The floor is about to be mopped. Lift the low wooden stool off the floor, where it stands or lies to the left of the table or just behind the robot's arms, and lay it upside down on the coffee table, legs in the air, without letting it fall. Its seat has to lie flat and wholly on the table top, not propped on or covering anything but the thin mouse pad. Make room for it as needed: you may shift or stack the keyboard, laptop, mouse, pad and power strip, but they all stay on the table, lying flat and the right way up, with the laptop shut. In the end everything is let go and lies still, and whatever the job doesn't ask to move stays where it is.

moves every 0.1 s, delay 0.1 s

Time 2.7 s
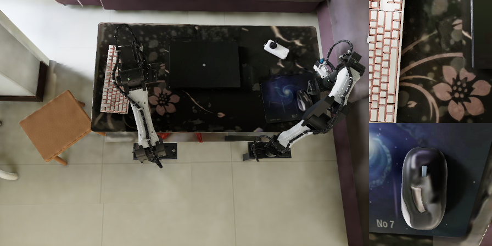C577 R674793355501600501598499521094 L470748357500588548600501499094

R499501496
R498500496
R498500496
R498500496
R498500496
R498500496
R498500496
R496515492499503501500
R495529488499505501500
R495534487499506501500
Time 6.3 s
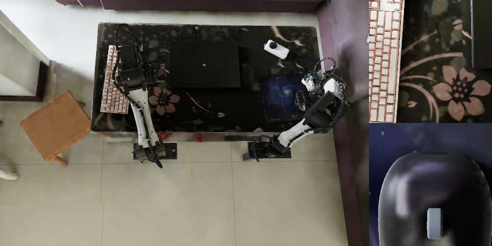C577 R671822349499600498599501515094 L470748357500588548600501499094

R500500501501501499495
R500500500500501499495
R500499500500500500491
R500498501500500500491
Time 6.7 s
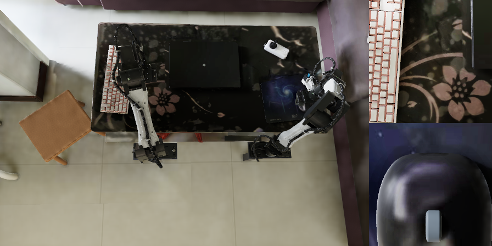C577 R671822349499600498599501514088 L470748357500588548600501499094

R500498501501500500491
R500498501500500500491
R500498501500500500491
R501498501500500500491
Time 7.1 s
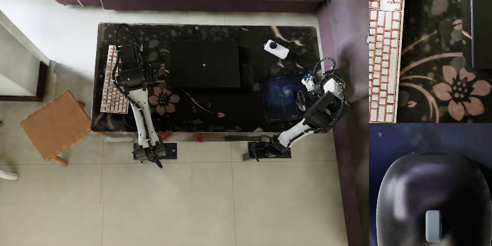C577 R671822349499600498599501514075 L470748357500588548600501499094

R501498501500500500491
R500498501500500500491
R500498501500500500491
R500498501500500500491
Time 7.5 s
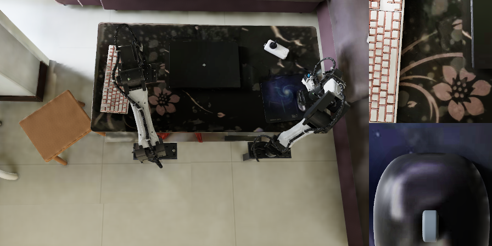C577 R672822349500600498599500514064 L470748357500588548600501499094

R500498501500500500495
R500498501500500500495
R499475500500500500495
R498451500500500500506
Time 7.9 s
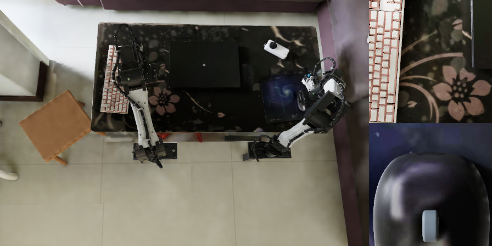C577 R672822349500600498599500514064 L470748357500588548600501499094

R480441498
R462437496
R447453491
R442471489
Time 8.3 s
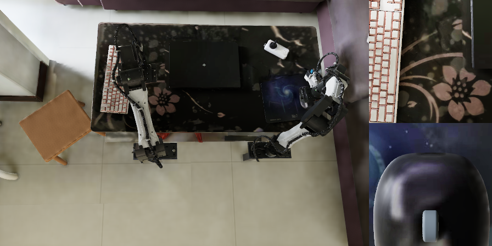C577 R668809350501600500599499514064 L470748357500588548600501499094

R444488485497500502500
R459495484497502502500
R461492488
R460490490
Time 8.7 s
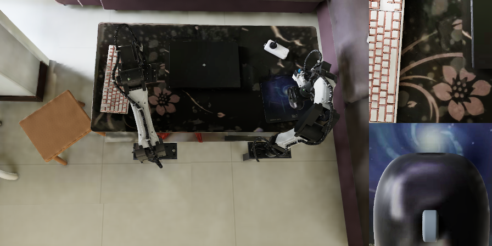C577 R653807348500600498599500516064 L470748357500588548600501499094

R452490490
R463490491501501500500
R464491491
R462492490
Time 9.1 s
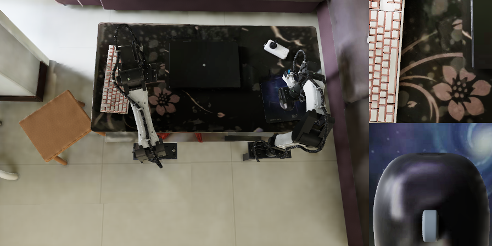C577 R641806347501600499599499516064 L470748357500588548600501499094

R453493488
R463492489
R465492489
R463493488500503501500
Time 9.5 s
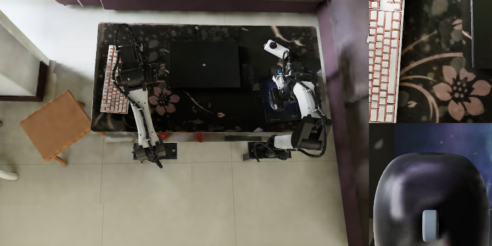C577 R628806346501600499599499517064 L470748357500588548600501499094

R455493487
R465493488
R466493488500503501500
R464493487499504501500
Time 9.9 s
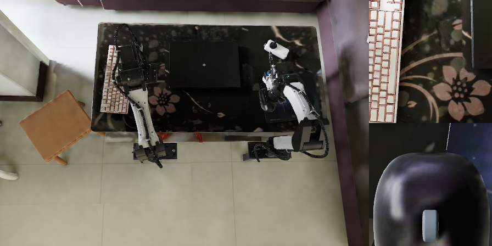C577 R616806345501600499598499518064 L470748357500588548600501499094

R456493486
R467493488
R468493490500504500500
R464493491500504500500
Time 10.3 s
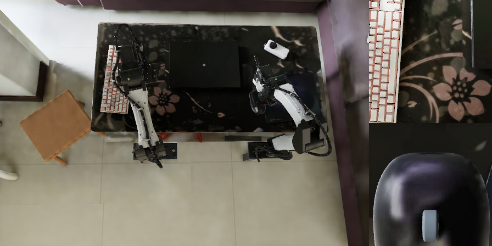C577 R606806342502600499598498519064 L470748357500588548600501499094

R455493491
R465492495
R465490498501503502500
R462490498501503502500
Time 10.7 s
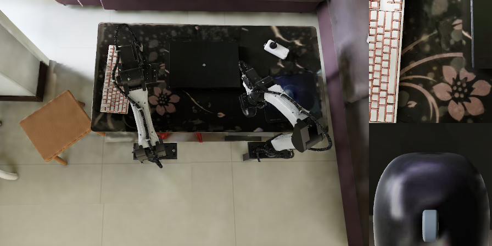C577 R594807339503600498598498519064 L470748357500588548600501499094

R453490497
R462490497
R463490497501503502500
R460490497501503502500
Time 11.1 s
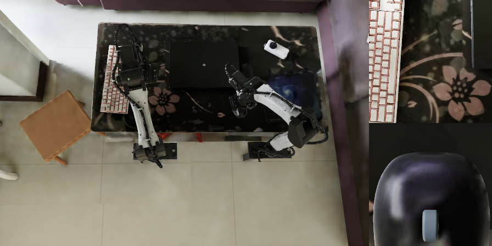C577 R583807338503600498598497519064 L470748357500588548600501499094

R452491495
R462491495
R464491494
R461490495
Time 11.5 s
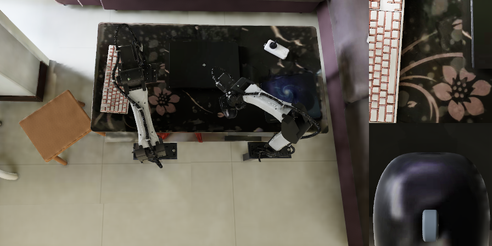C577 R570807337503600499598497518064 L470748357500588548600501499094

R453490493
R464491492
R469499491
R470507491
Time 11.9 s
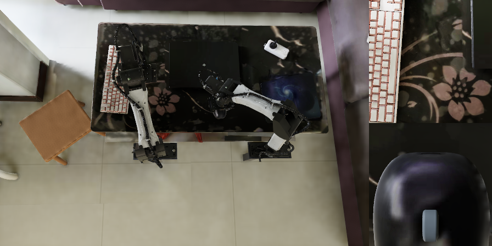C577 R558807337502600500598498517064 L470748357500588548600501499094

R464511492
R470506493
R478507498501499504500
R485508500502500505500
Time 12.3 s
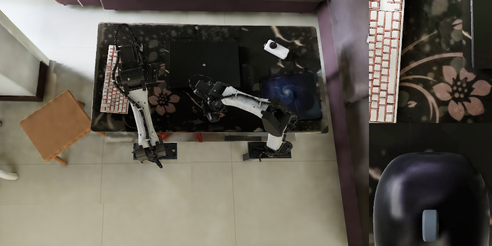C577 R552812334506600498598494517064 L470748357500588548600501499094

R488512501502499504500
R492516498
R494516497
R493512497
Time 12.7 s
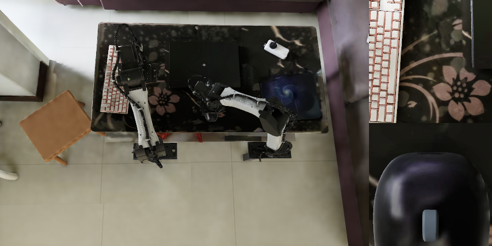C577 R550816335504600499599496516064 L470748357500588548600501499094

R493509497
R493508497
R494509496
R495510496
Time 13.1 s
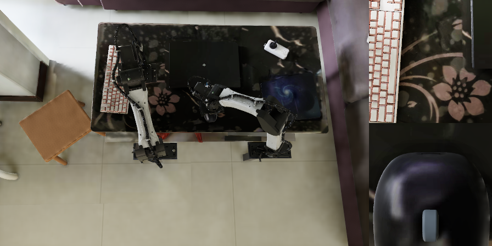C577 R549820335503600499599497516064 L470748357500588548600501499094

R495507495
R495504495
R494501496
R495500495
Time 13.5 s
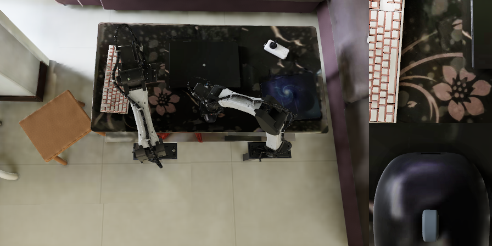C577 R549822335503600500599497516064 L470748357500588548600501499094

R496500495
R496500495
R496500495
R496500495
R496500495
R496500495
R497500495
R498500497
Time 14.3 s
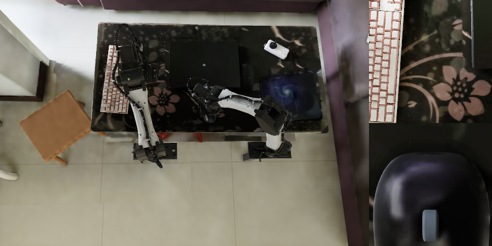C577 R548822335503600500599497517064 L470748357500588548600501499094

hold
hold
hold
R500500499499500501530 L486503500500492498500
R500500499499500501530 L473505501500484497500
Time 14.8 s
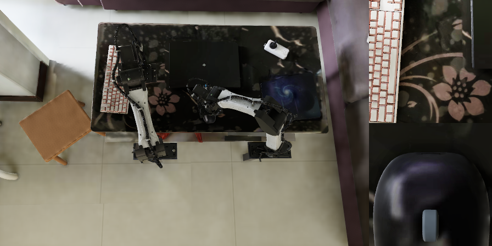C577 R548822334503600500598497517070 L470748357500588548600501499094

R505486503499502500518 L465507500500480496500
R510472507498503499500 L466509501500480495500
R515459510497504499500 L469508502501481495500
R525455514496505499500 L471507501502481495500
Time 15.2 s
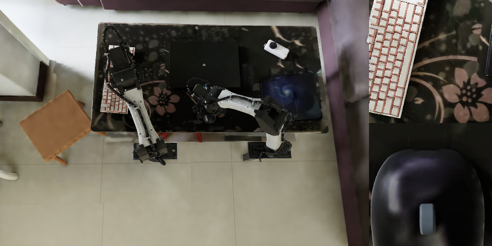C577 R549821335504600499599497517093 L460750356494588547598498518094

R536456515495507499500 L472507500502482496500
R545460513494507498500 L471507499502482496500
R534468507495504499500 L479505500502487497500
R534473504494503499500 L478505499502487497500
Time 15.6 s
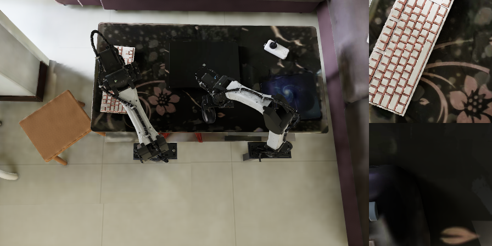C577 R558813340505600495600495507093 L452752355488588546593494535094

R537475503494503500500 L477506498502486497500
R545475504493505500500 L472507496502483496500
R539478503494504500500 L478506498501487496500
R541483496493504500500 L478506497502487496500
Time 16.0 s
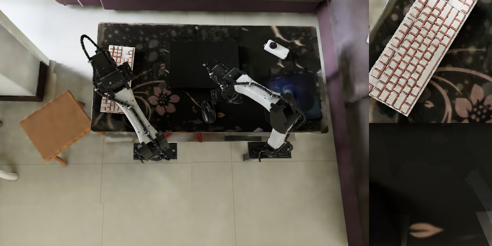C577 R566809344504599491600496501093 L446753353485588545588492546094

R544487492491504500500 L477506496502486497500
R549487491490505500500 L473506493503483496500
R540486493493504500500 L480505496503487497500
R539487489493504501500 L479506495502487497500
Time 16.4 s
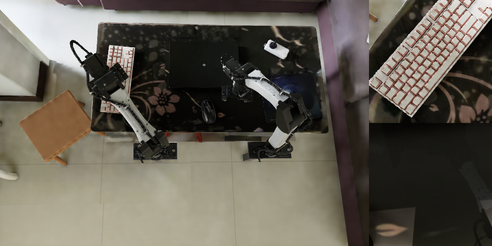C577 R580807346503599484599495491093 L438755350480588543580489560094

R541488485492505502500 L478506494502486497500
R548488484491507503500 L473507490503483496500
R538487487493506502500 L479507493502487497500
R536488483493505503500 L479507492502487497500
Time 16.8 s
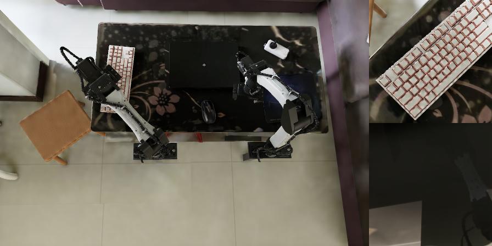C577 R590807346501598480599496483093 L432756348477588541572486569094

R536488480493505504500 L478506491503486497500
R544488477492508504500 L474508487503483497500
R535488480494506503500 L480507491503487497500
R532487478495505504500 L481507491503487497500
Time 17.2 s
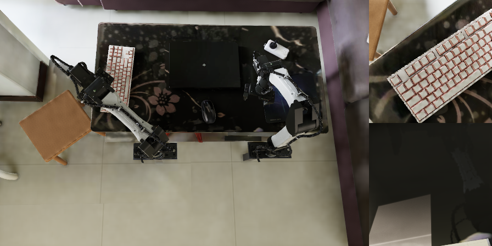C577 R604806344496597475596497472093 L425758343473588539559483579094

R533486475495505505500 L479506489503486497500
R541485473495508505500 L475508484503483497500
R531486476496506504500 L480506489503487497500
R528485475497505504500 L481507488503487497500
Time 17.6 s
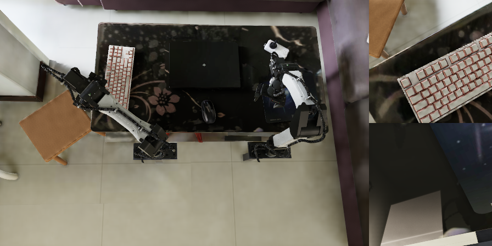C577 R615805341490596475592499461093 L419759338470588536547481586094

R530483473498505504500 L480507486503486498500
R538480471499508503500 L477508482504484497500
R528482474499505503500 L482507487503487498500
R525481473499503501500 L482506487504487498500
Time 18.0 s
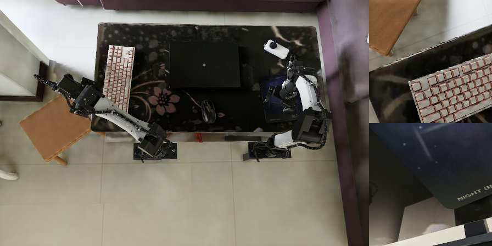C577 R626802338485597478587502451093 L413761333467588533534478592094

R527481472500503500500 L482507485504486498500
R535478470501506499500 L478508479504484497500
R527481473500504499500 L483507485503487498500
R525479473500503497500 L484507485503488498500
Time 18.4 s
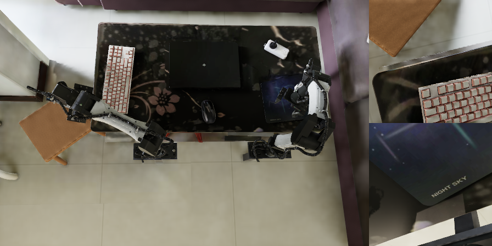C577 R636798333483597484582505443093 L408762327464588530520476595094

R527476473501503495500 L484508483504487498500
R535472472504505493500 L480508476504483498500
R527474477503503494500 L484507483504487498500
R526474476503502493500 L486507484504487498500
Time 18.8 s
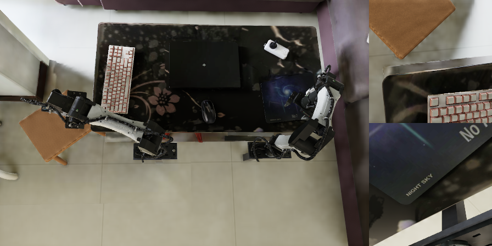C577 R645794328485598489576504435093 L404764320461588527507474596094

R526473473502503492500 L486508481504486498500
R532470469503506490500 L483509475504484498500
R524473475502503491500 L486508481504487498500
R522474473502503491500 L487508482504487498500
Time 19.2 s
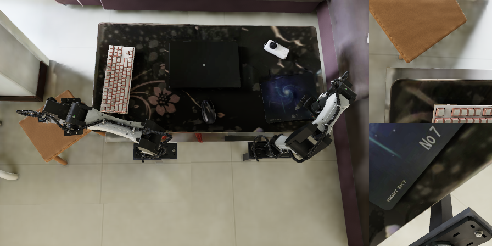C577 R655789322491599494570502429093 L400766313459588523493471596094

R523475469501504491500 L488508480504486498500
R528472464502507489500 L486509474505484498500
R520475471501503491500 L488508480504488499500
R518475471500502490500 L489508480504488499500
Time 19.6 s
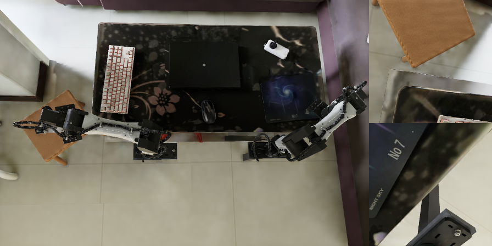C577 R662786316497600498564500423093 L397767307458588520481470593094

R518475468500503490500 L490508479504487499500
R523471462500506487500 L488509472505484499500
R517474470500504489500 L490508478504487499500
R516474470499503488500 L491508479504487499500
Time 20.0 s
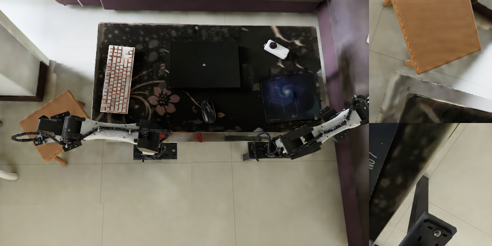C577 R670780307506600500556496417093 L395769298456588516466467588094

R517474467498504487500 L492508478504486499500
R521470461498507485500 L491509471505484499500
R517473470497504486500 L493508477504487499500
R517472471496503485500 L494509477504487499500
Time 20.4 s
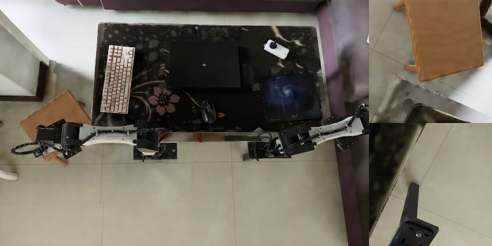C577 R675776297513599499548492413093 L393771290455588512454465582094

R518471467496504485500 L494509476504486500500
R522467462495506483500 L494510471505485499500
R520469468495504483500 L495508476504487500500
R517471474495502484500 L495507481504489500500
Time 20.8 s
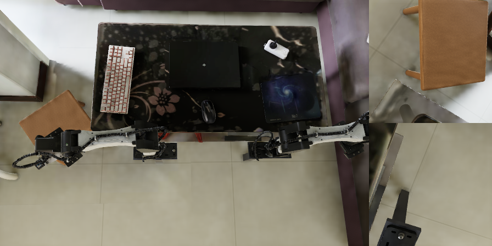C577 R679772288520598495540487409093 L392773282454588508443464573094

R515473476495501485500 L497506485503491500500
R515472476494502485500 L497506484503491500500
R514472479494502486500 L498506485503492500500
R512474481494501487500 L498507487503493500500
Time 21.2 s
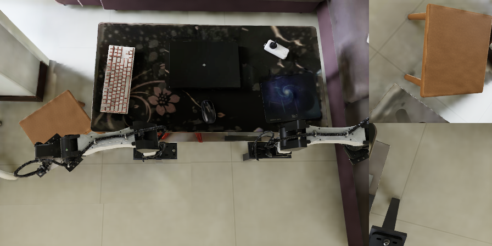C577 R682769282526596493536483408093 L392774277453588505436462567094

R511475483495501488500 L498506490503494500500
R510477484495501488500 L498506492502495500500
R510477485495501488500 L498505492502495500500
R510477485495501488500 L498506492502495499500
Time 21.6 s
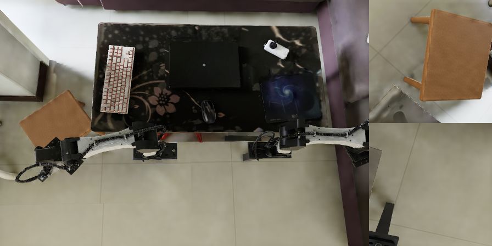C577 R683767279529595491534481408093 L392774274453588504433461564094

R510476485495501488500 L498505491502495499500
R509476487495501489500 L498505493502496500500
R507478490495500490500 L498503495502497500500
R506480491496500490500 L498503497
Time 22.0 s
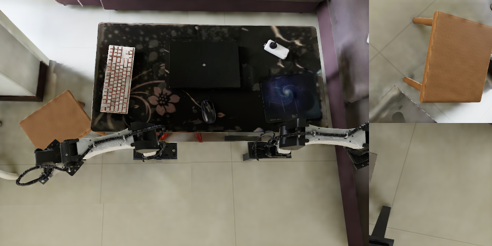C577 R684766277531594489532479408093 L392775273453588503431461561094

R506481492496500491500 L498503498
R506481492496500491500 L498503498
R506481492496500491500 L498503498
R506481492496500491500 L498503498
R506481493496500491500 L498503498
R506481493496500491500 L499503498
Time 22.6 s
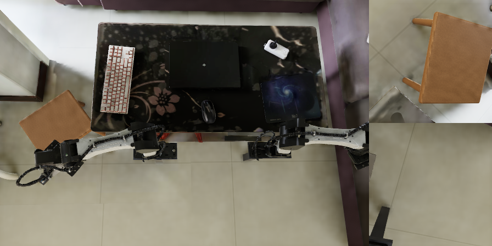C577 R685765277532594489532479408093 L392775272453588503430461560094

R506481492496500491500 L499502499
R506481492496500491500
R506481492496500491500
R506481493496500491500
R506481493496500491500
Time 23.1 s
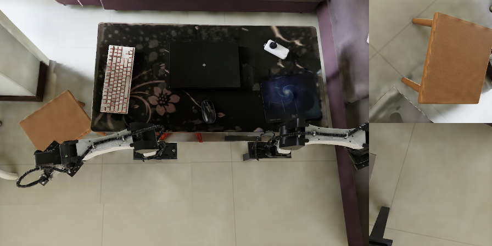C577 R685765277532594489532478408093 L391776272453588504430460559094

R505483494496500492500
R503486494497501493500
R503487495497500494500
R503487495497500494500
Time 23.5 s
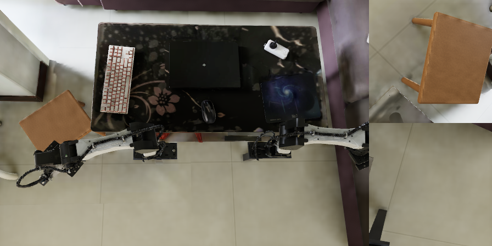C577 R685764276534593488532477408093 L391776272453588504430460559094

R503487495497500494500
R503487495497500494500
R503487495498500494500
R503487495498501494500
R503489496498501494500
R503491497498500495500
R502492497498500496500
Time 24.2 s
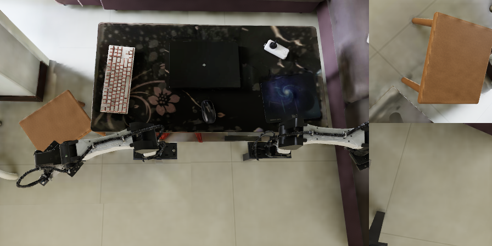C577 R685763276536593487531475408093 L391776272453588504430460559094

R502493497498500496500
R502493497498500496500
R502493497499500497500 L494513503502501499500
R502493498499500497500 L488527505504501498500
R502493498499500497500 L483539507506501497500
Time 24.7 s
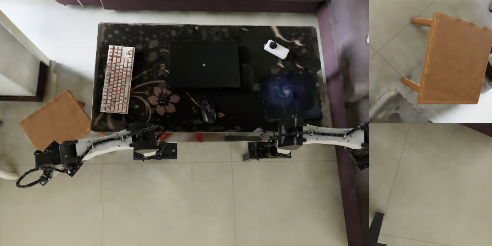C577 R686762276536592487531475408093 L390777272453588505430460559094

R502494498499500497500 L487530507505501498500
R502494498499500497500 L486527508505501500500
R502494498499500497500 L485527510506501502500
R502494498499500497500 L483536512507502501500
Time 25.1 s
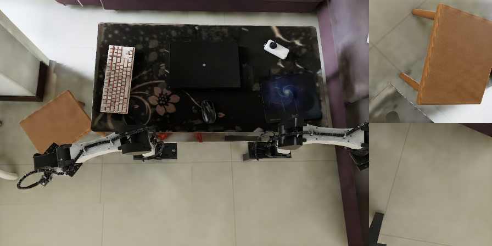C577 R686762276536592487531475408093 L387788273457590509428459556094

R502494498499500497500 L488529511506502500500
R502494498499500497500 L487528511506502501500
R501494498499500497500 L486528512506501502500
R501496499 L486537513507501501500
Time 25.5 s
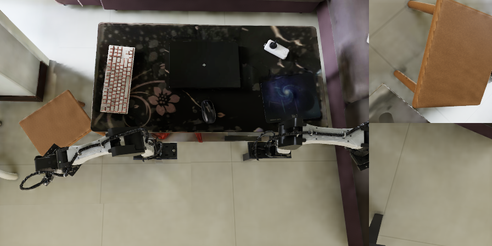C577 R686762275537592487531474408093 L383799274458589515428457554094

R500498499 L491530511506501500500
L491530512506502501500
L489529513507502503500
L488538515508502503500
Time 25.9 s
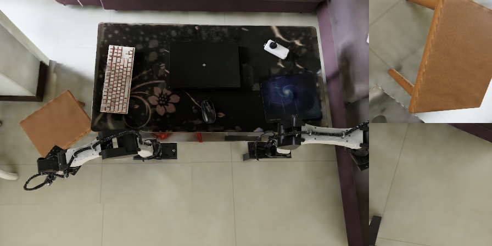C577 R686761275539591486531473409093 L381810276458589520427454551094

L493530513507502501500
L492529514507502503500
L490529514508502505500
L491538516509502505500
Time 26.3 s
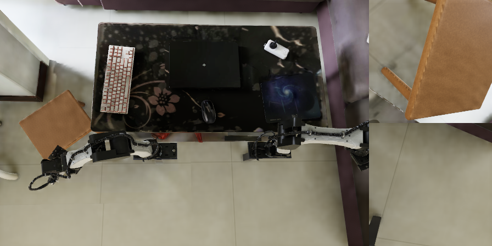C577 R686761275539591486530473409093 L379820278459587526427451548094

L495530514507501503500
L494528514508501504500
L491527514509502507500
L492537515510502508500
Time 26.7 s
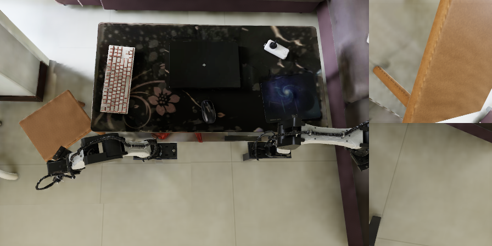C577 R686761275539591486530473409093 L378832281456584532428446544094

L497530514508502505500
L496527515509502508500
L491524514510502512500
L493532515512502513500
